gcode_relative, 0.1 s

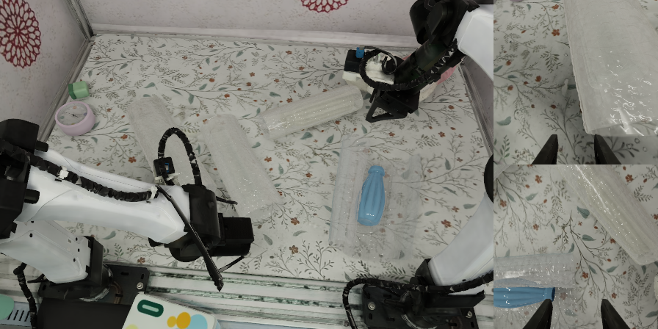R 352 -218 174, 10 31 -95, 96 -27 2, 45. L 141 181 73, 57 42 -71, 43 -88 -18, 34. Camera -121 3 692, 52 4 -85, 8 -100 0

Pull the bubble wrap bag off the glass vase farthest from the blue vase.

T1 G91 G1 X7.6 Y2.0 Z-4.2 A0.1 B-1.5 C3.7 S45.2
T2 G91 G1 X0.2 Y-1.4 Z1.1 A-0.2 B-0.1 C-0.1 S35.2
